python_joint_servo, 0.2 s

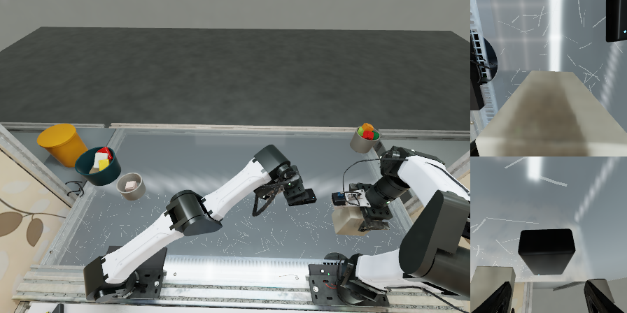R joints -59 21 178 85 -9 20, -287 210 64, -11 50 -86, -98 -18 2, 76. L joints 157 79 53 -67 -7 -113, -192 367 95, 1 -13 -99, -100 0 -1, 94. Camera 119 3 715, -65 -2 -76, -3 100 0
right.servo_j([-1.022, 0.373, 3.099, 1.483, -0.165, 0.342])
right.gripper.move(0.076)
left.servo_j([2.736, 1.371, 0.918, -1.177, -0.116, -1.978])
left.gripper.move(0.094)

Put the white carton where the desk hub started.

right.servo_j([-1.020, 0.304, 3.081, 1.480, -0.161, 0.334])
left.servo_j([2.737, 1.371, 0.911, -1.152, -0.117, -1.959])
left.gripper.move(0.090)
